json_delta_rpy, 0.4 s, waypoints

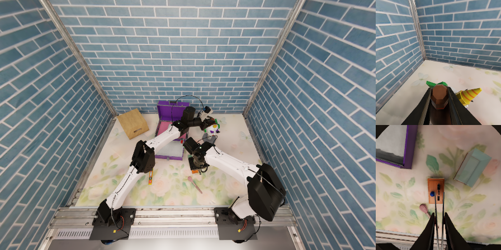R 232 -123 87, 16 2 -99, 21 -98 2, 19. L 490 -227 196, 31 -93 -21, -95 -32 0, 28. Camera -54 -58 801, 64 -1 -77, -1 -100 1

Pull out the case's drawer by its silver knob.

{"right": {"position": {"x": 13.2, "y": -12.4, "z": 39.2}, "rotation": {"roll": 6.9, "pitch": -1.5, "yaw": -7.8}, "grip": 0.20}, "left": {"rotation": {"roll": -0.1, "pitch": 0.0, "yaw": -0.1}, "grip": 0.23}}
